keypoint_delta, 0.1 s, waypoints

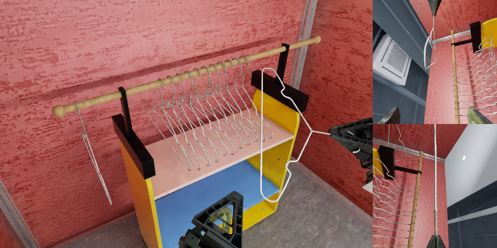R 265 315 406, -97 -20 11, 15 -93 -33, 2. L 53 343 267, 56 -25 79, -12 92 37, 70. Camera 952, -2 57 82, 100 3 0

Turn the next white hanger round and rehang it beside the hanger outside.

R499501500500498500498507501 L537515509499504501501496497
